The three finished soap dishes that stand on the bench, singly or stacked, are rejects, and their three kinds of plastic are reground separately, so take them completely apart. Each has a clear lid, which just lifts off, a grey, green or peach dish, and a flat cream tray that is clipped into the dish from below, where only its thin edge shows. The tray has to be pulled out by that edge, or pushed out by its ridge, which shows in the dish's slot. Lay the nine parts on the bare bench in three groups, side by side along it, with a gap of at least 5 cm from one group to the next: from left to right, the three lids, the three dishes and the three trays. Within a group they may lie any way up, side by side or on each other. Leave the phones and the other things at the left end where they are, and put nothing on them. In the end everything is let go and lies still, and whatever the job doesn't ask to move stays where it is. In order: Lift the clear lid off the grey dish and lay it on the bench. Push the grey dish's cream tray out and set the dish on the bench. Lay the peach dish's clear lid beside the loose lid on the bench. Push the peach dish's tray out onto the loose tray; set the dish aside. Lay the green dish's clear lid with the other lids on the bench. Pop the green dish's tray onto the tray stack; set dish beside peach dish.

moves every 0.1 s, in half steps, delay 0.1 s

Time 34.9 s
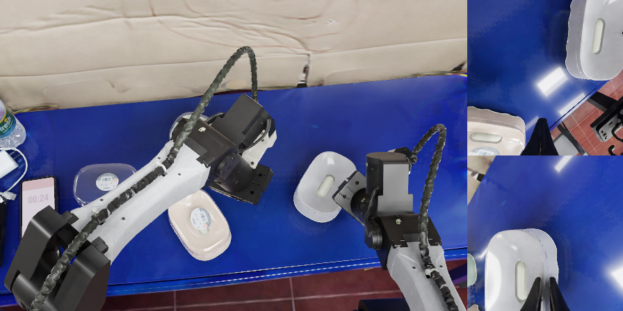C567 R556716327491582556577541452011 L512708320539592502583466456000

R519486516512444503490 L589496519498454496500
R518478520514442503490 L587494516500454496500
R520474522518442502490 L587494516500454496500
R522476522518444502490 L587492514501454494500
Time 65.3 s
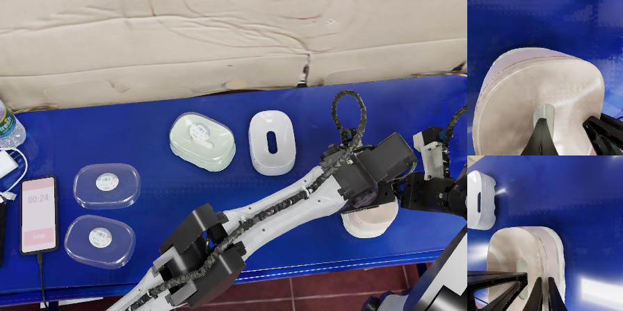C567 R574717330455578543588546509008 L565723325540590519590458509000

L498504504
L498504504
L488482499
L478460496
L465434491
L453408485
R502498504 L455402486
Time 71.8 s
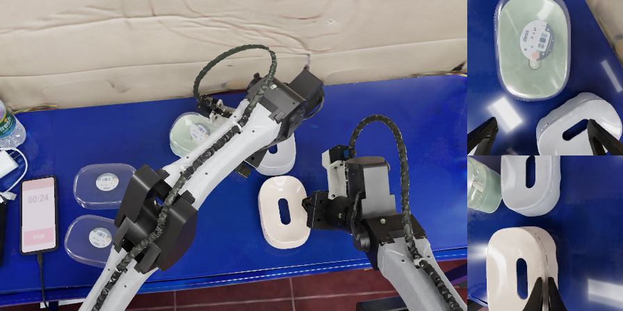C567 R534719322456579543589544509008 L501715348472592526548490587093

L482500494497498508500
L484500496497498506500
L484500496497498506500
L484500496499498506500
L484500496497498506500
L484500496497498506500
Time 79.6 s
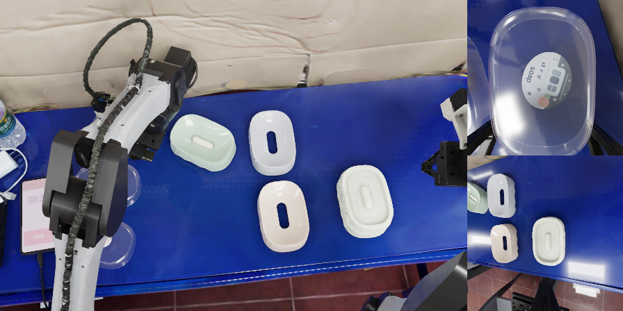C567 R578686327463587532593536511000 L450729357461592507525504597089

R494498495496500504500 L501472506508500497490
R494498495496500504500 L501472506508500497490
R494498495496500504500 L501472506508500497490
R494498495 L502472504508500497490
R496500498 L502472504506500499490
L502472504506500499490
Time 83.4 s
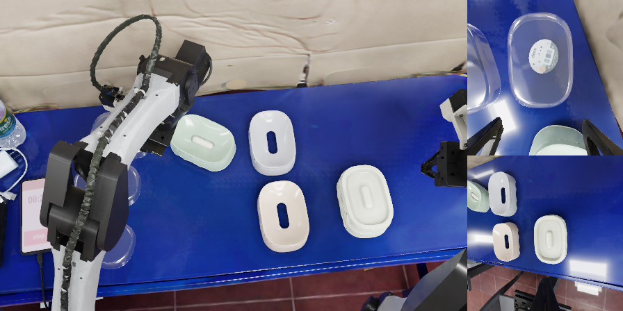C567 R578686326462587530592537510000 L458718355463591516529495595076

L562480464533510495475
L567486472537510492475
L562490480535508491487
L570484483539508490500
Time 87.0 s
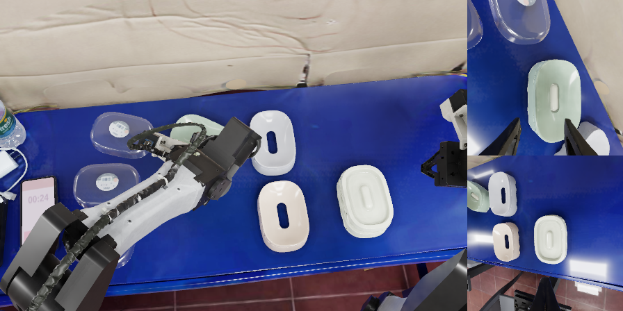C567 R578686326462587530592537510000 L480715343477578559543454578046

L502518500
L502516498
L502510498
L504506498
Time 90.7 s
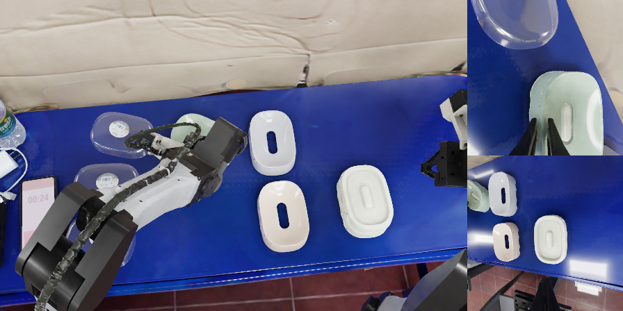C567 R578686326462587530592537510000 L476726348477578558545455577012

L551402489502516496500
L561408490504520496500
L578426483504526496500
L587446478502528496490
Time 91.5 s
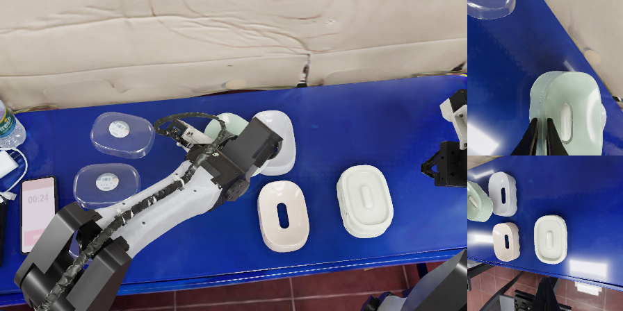C567 R578686326462587530592537510000 L493713343489579560561458567011

L596472483505530494490
L582478488503526494490
L584484488503526494490
L588482488503528494490
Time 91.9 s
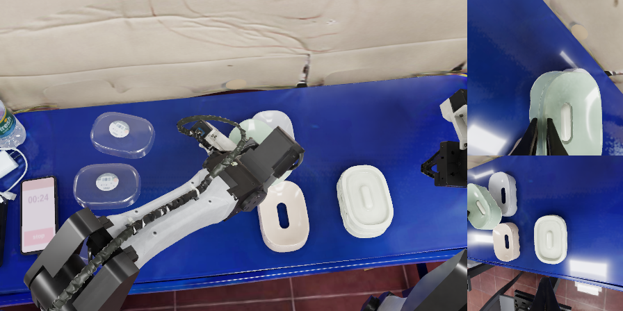C567 R578686326462587530592537510000 L504711339497579561569457559011

L602480486505530494490
L588478488505526494490
L590478485505526492490
L590476487503528492490
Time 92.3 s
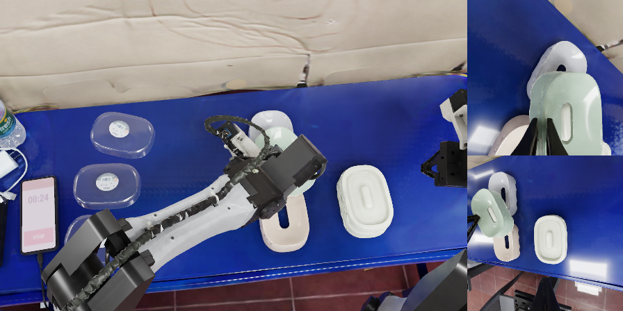C567 R578686326462587530592537510000 L515712336505580560577458549011

L602474486503532492490
L585474490505524492490
L588476482503528494490
L590476479503528494490
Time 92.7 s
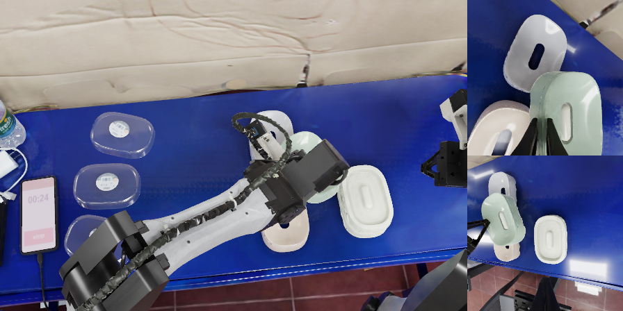C567 R578686326462587530592537510000 L526711334514580559582457539011

L602474480503532494490
L580476482503526494490
R498516498492496501500 L581478478500526496490
R499532494483492504500 L583478476500528496490
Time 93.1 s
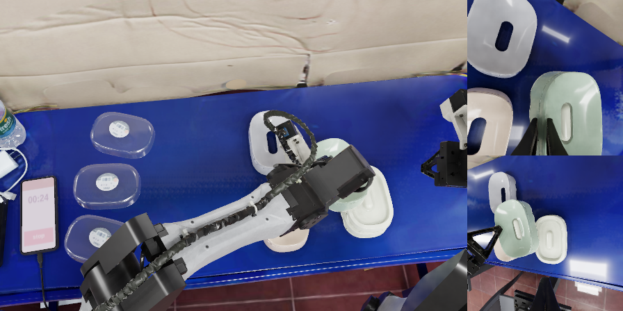C567 R578686326462587530592537510000 L538709331522579557586457527011

R497538494480492504500 L587476478501526494490
R493552491478490504500 L583488476501526494490
R489556489478488500500 L575498475500526496490
R489554485480488500500 L564502480500522496490
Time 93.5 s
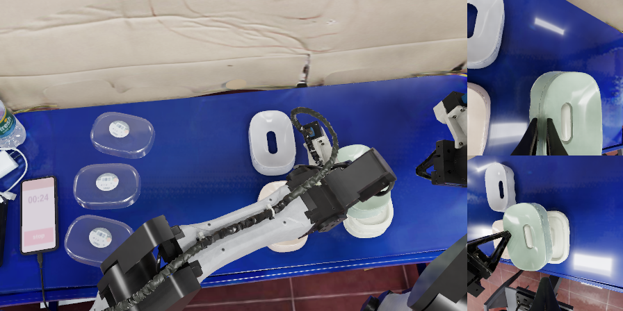C567 R577691327457588522590542509000 L548709329529579553589457517011

R489554487484492498500 L546508486500514496490
R491548491490494495500 L533506491503508494490
R491542493494496495500 L527504495503506492490
R492538497496498496500 L526504497503504490490
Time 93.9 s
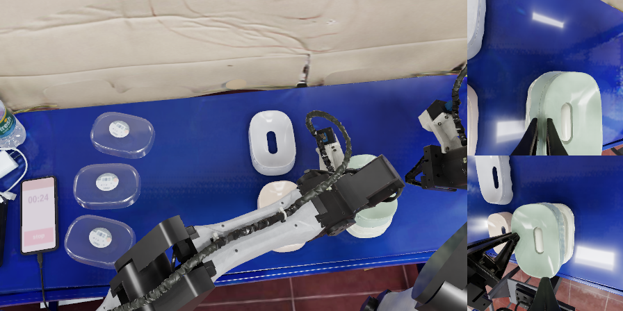C567 R575698326455588514589544509000 L552713327530581551590459512011

R498526498 L524504496503504490490
R496524498 L522500496503504492490
R496524496 L522494496503502492490
R493526493 L522492496503502492490
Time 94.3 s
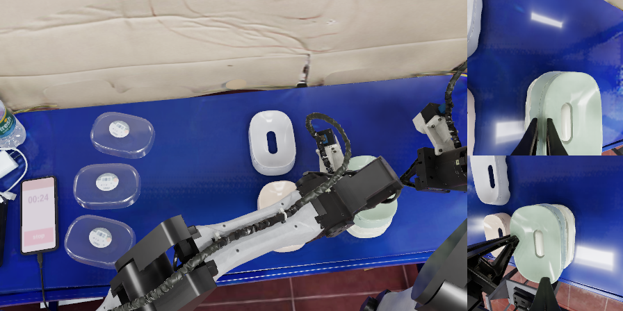C567 R573701326455588514590544509000 L552714327531580551590458511011

R493526493 L522492496503502492490
R494522495 L522492496503502492490
R496518496 L522492496503502492490
R499512494 L522492496503502492490
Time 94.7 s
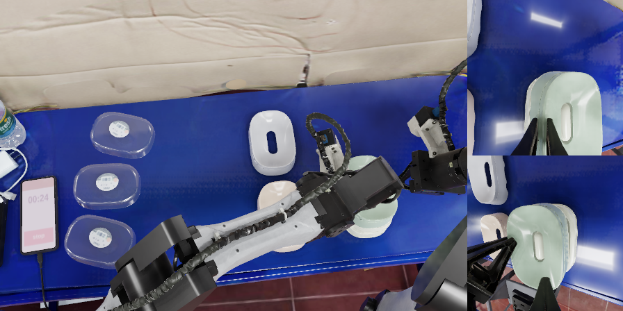C567 R573704326455588514589544509000 L552714327531580551590458511011

R499510494 L518492496501502492490
R499508492 L514492499501502494490
R499508490 L508494501
R499508490 L506494503
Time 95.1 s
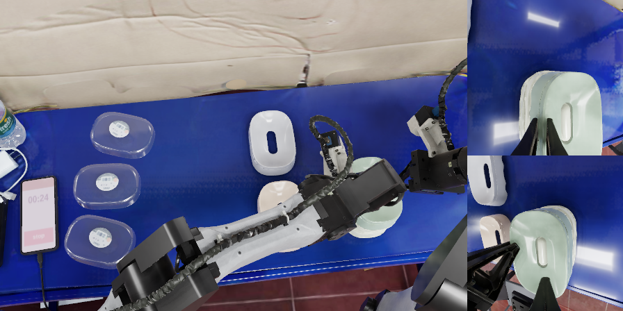C567 R573704327456588515590543509000 L554714327534579551589456509011

R499508490 L504496502
R499508490 L504496502
R499508490 L504494502
R499508492 L504496502
R501504494 L504496502
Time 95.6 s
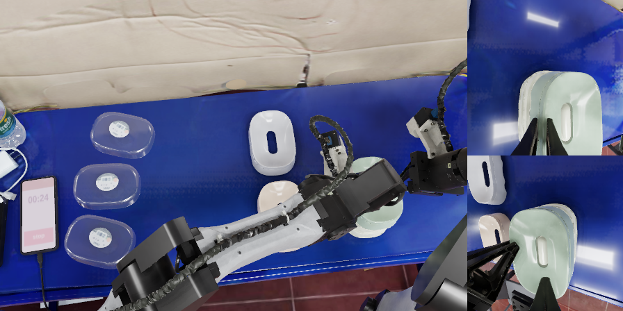C567 R572705326456589513590543509000 L555714327534579551589456509011

L502496502
L504494502
L504494502
L502494502
L502494502
L502494502
L502494502
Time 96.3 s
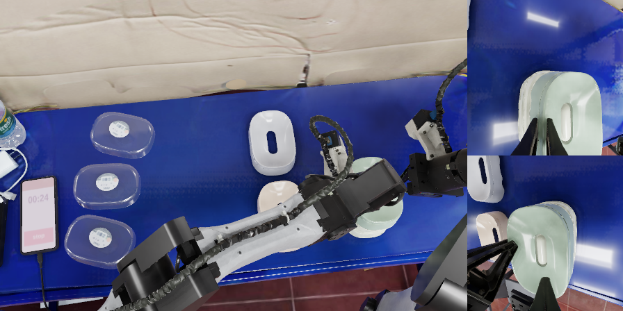C567 R572705325456589513590543509000 L555714327534579551589456509011

L502494502
L502494502
L502494502
L502494502
L502494500
L502494500
L502494500
R492514501 L502496502
R484528500500496500500 L502494502
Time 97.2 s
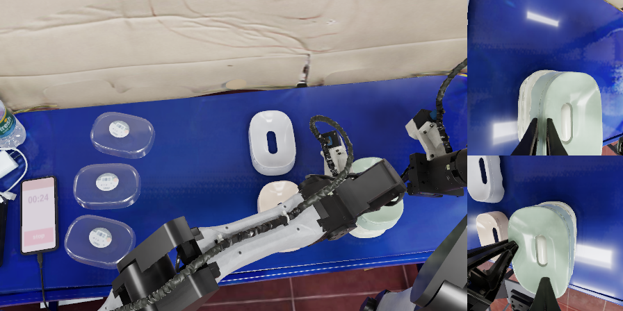C567 R572705325457589513590542509000 L555714327534579551589456509011

R478538502 L502494502
R479540506 L502494500
R483542512 L502494500
R483542514 L502494500
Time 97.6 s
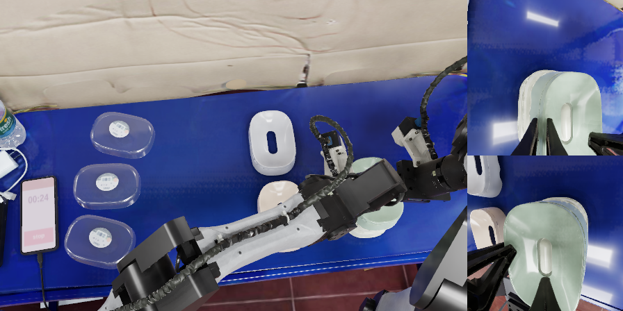C567 R568711324456589510590543512000 L555714327534579551589456509011

R487536515 L504492500
R490530515 L506488501
R496518516 L506484501
R499512514 L510478503
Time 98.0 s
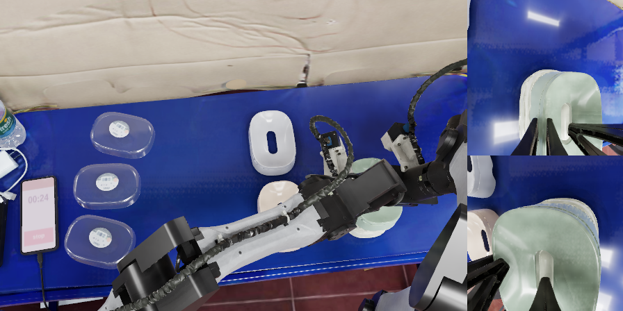C567 R566717325457589511590542512000 L555714327534579550589456509011

R501506510 L508482501
R501506506 L504488498
R504506504 L502492498
R504506504 L498494498
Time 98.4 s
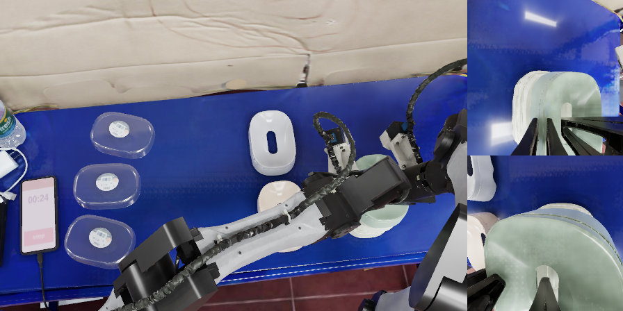C567 R565717326457589512590542512000 L557711327535579551589455509011

R514486501 L498496498
R524464498 L498496498
R534438497 L498496498
R541418496 L496498498
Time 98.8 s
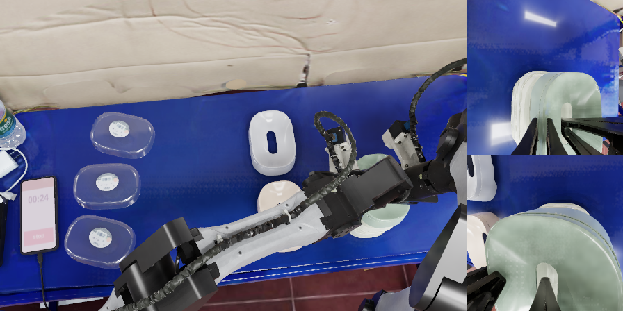C567 R567715326457589513590542512000 L557711327536578551589454509011

R533428491 L496500498
R527426487502502498524 L496500498
R527424487506504497524 L496500498
R529420491509506495517 L496498498
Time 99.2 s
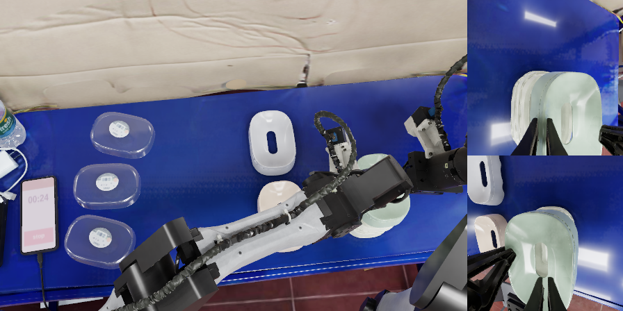C567 R573702326459590516591540511023 L557711327536578551589454509011

R536410499515508493525 L490476497
R538406504519508492525 L486456497
R534416503519508494540 L456452494
R526426503517508496540 L429452489
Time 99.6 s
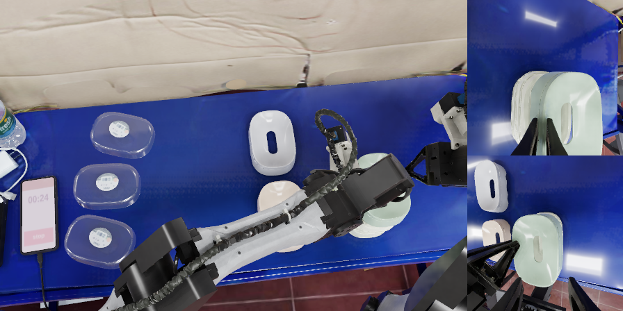C567 R579690327465590526594534511054 L557709327535579551589455509011

R518438502512506497533 L409452483
R508458503508504501514 L403454489
R502474502506502503500 L406458497505500494490
R498486502 L408472495505500494490
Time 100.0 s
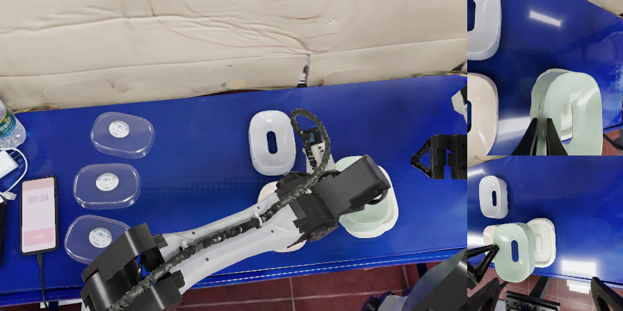C567 R583683328469589532595529510093 L544705324533580550590457510011

R500488502504502504500 L432478495
R500488504504502504500 L436480494505502494490
R500488504506502505500 L430482493505504494490
R500486504506502505500 L413486490
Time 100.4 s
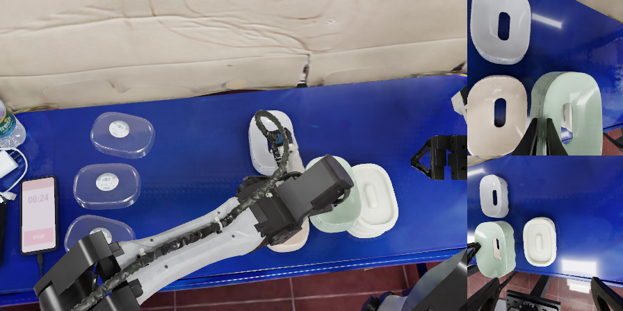C567 R583683327469589532595530510093 L531704322533580550589456511011

R500488504506502505500 L430482495
R500488504 L434482496505502494490
R499488506 L433488491502504496490
R500488504 L413498486
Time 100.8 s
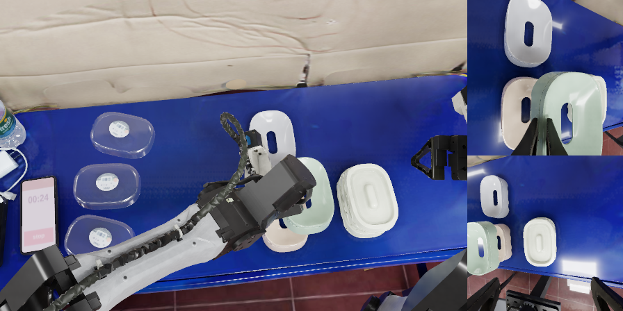C567 R583682327468589532595530510093 L519704321534579551589456511011

R500488504 L431494489
R499488506 L435498490504504496490
R499488506 L433508487504504496490
R500488504 L417518484
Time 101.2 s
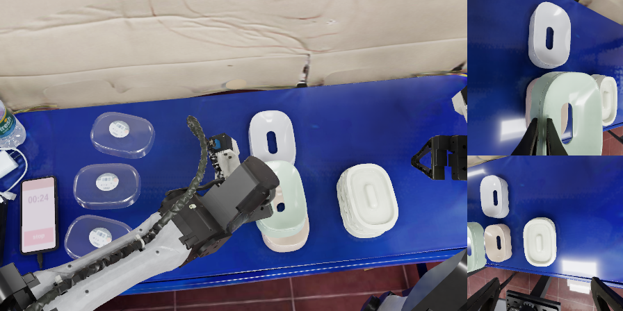C567 R583682327468589532595530511093 L508704320534580550589456511011

R500488504 L439508490
R499488506 L444510493504504496490
R499488506 L447520491504506496490
R500488504 L437530488502506498490
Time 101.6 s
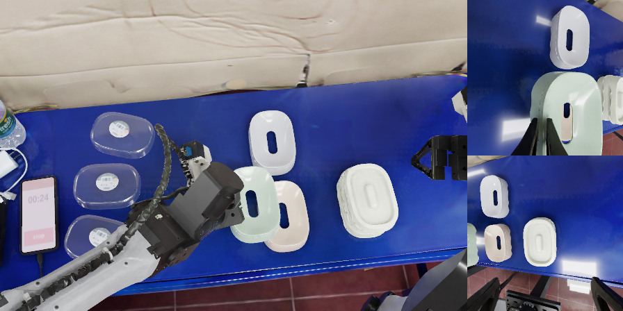C567 R583682327468589532595530511093 L495708318533580551589456512011

R499488506 L449530491502506498490
R499488506 L468526495504506496490
R500488504 L480524496505506494490
R499488506 L482520496505506494490
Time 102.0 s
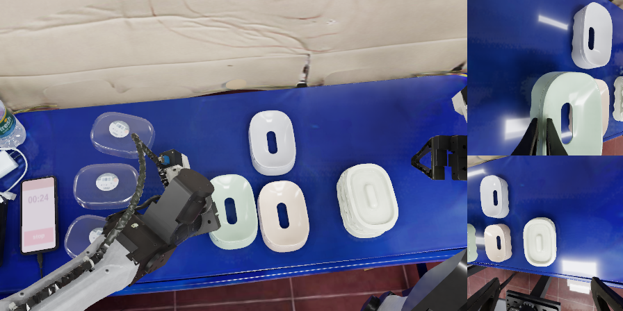C567 R583682327468589532595530511093 L487715316533581549589456512011

R499488506 L490508499507504495490
R499488506 L496504500507504495490
R500488504 L500506500506504497490
R500488504 L498512498
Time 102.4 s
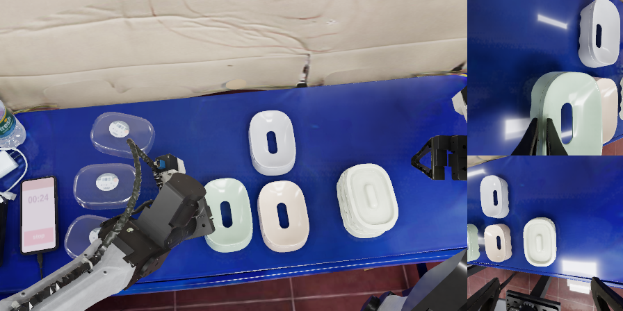C567 R583682327468589532595530511093 L486717316534580550589455511011

R500488504 L498516498
R500490504 L496520498
R500490504 L496522498
R502490504 L496518496
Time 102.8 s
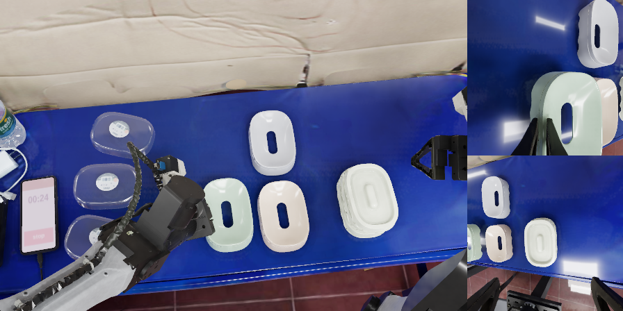C567 R583682327468589532595531510093 L486718316535578551588454509011

R502490504 L496514496
R500490504 L496508498
R500490504 L496510496
R500490504 L495510493
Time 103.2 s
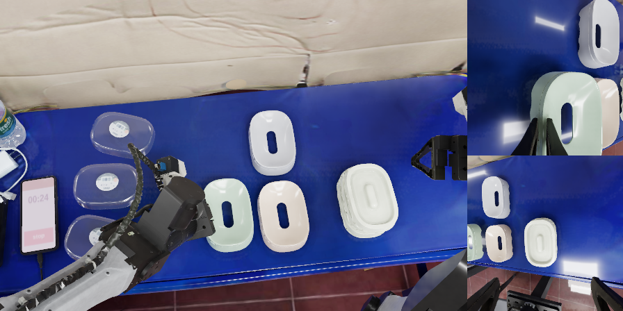C567 R583682327468589533595531510093 L487719317535578551588454509011

R500490504 L495512493
R502490504 L495512493
R502490504 L495512493
R502492504 L495512493
R500496502 L495512493
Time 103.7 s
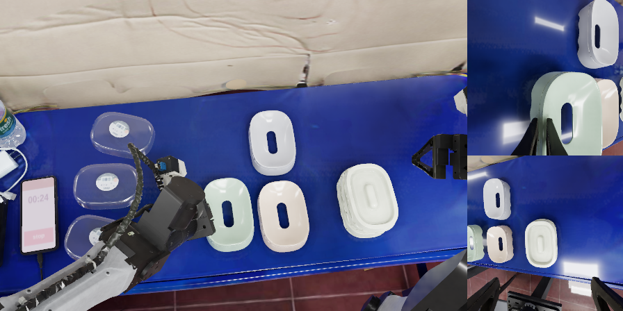C567 R583681328467588534594531510093 L487719317536578552588454509011

R500496502 L495510493
L496506498
hold
hold
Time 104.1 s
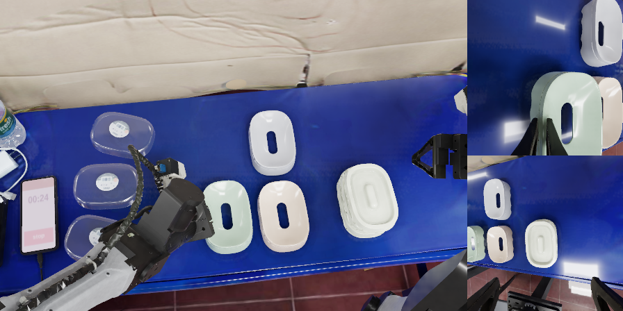C567 R583681328467588534594531510093 L486720316535578551589454509011

L496504498
L496502498
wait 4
L498514500
L498526500
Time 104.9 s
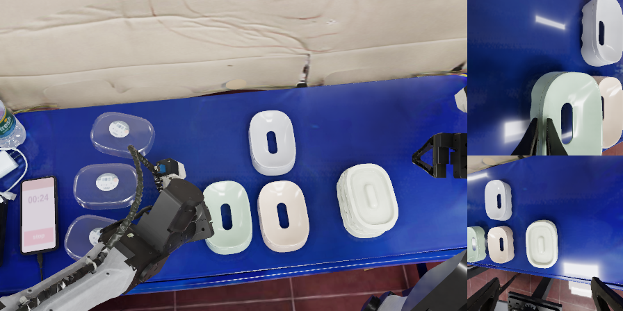C567 R583681328467588534594531511093 L486720316535578551589454509011

L500532500
L502530502
L505512507
L505502507
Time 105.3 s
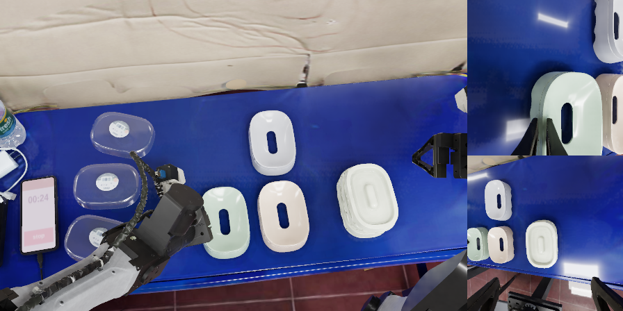C567 R583681328467588534594531511093 L485725315535580550589456509011

L505496507502500496525
L504500502500500498525
L502500502500500500520
hold
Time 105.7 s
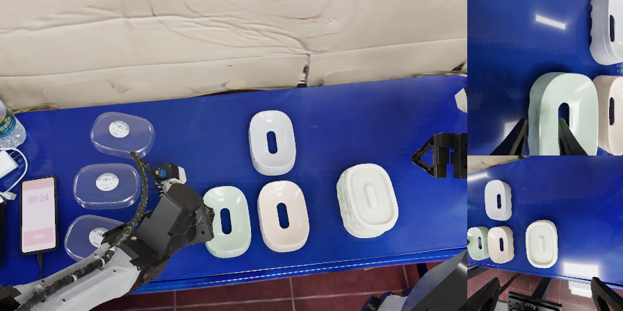C567 R583681328467588534594531511093 L486725316536578551588454509034

hold
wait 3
L496480496
L495456491
L479424490500498502500
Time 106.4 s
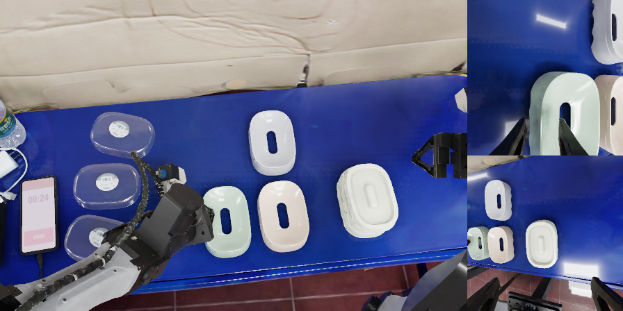C567 R583681328467588534594531511093 L486725315535579550589455509035

L465398491502500504500
L435398492499500512525
L409414485492502519525
L402436478488502525536
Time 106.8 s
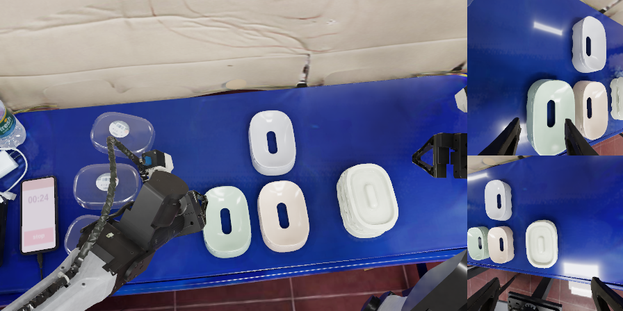C567 R583681328467588534594531511093 L480709317534576555588454509053

L406446471486506525524
L423454468486508523523
L430454471488510521512
L458470474490510515506
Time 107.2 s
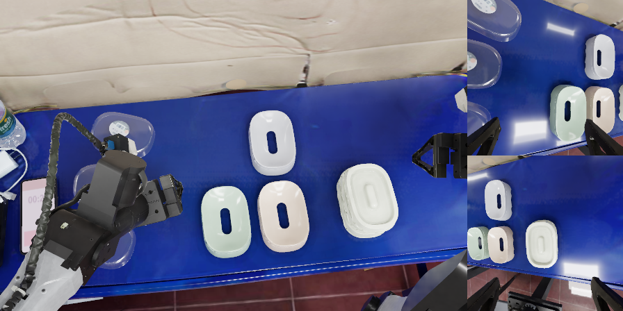C567 R583681328467588534594531511093 L466699318525581553592463512090

L480484476493508509500
L496494478494508503500
L500494484496504502500
L501490490
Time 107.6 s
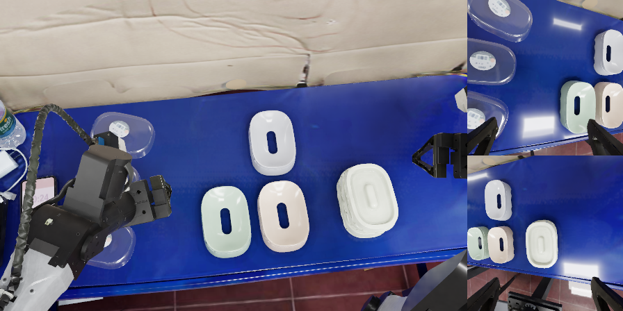C567 R583681328467588534594531511093 L462697316522584549594469511093

L501488494
L501486494
L503486494
L502486496
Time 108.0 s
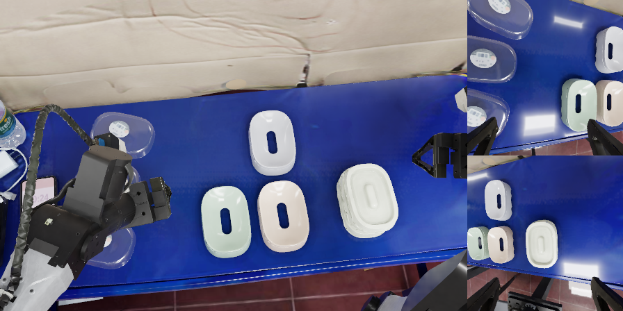C567 R583681328467588534594531511093 L461697315522585548595469511093

L502488496
L502488496
L502488498
L502488498
L502488498
L502488498
L502488498
L502488498
L502492498
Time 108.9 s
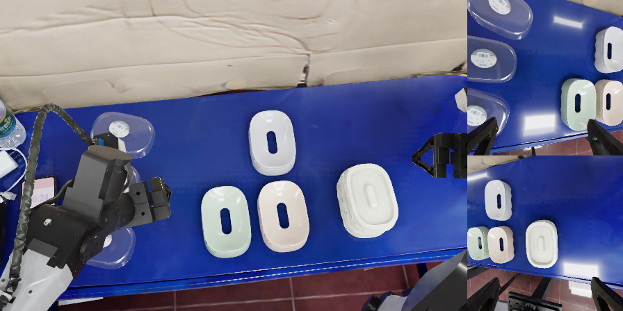C567 R583681328467588534594531511093 L461696315522585549595469511093

L500496498
hold
hold
hold
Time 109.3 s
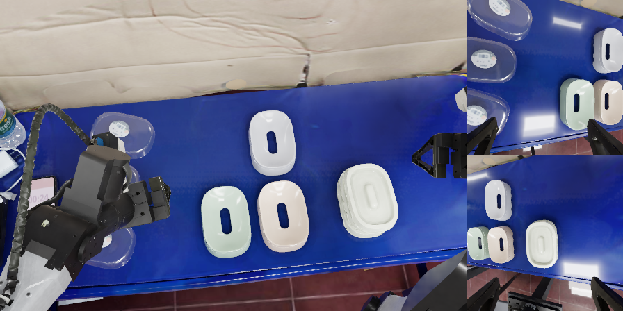C567 R583681328467588534594531511093 L461696315522584549594469510093

hold
hold
hold
hold
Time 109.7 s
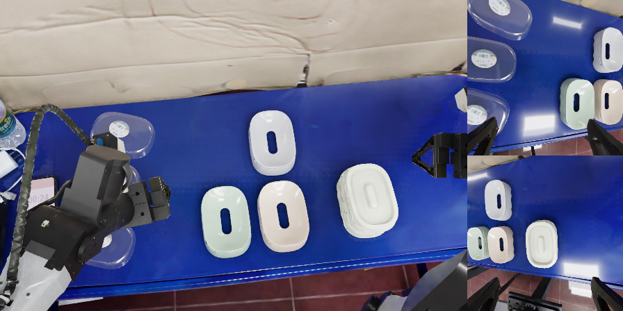C567 R583681328467588534594531511093 L461696315522584549594469510093

hold
hold
hold
hold
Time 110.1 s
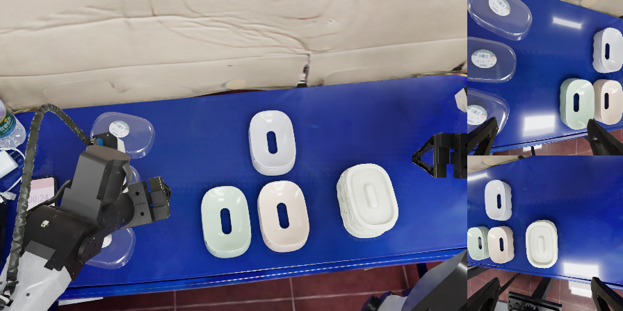C567 R583681328467588534594531511093 L461696315523584549594469510093

hold
hold
hold
hold
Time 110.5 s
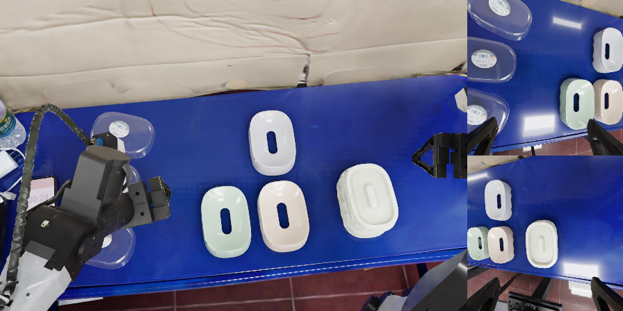C567 R583681328467588534594531511093 L461696315523584549594469510093

done
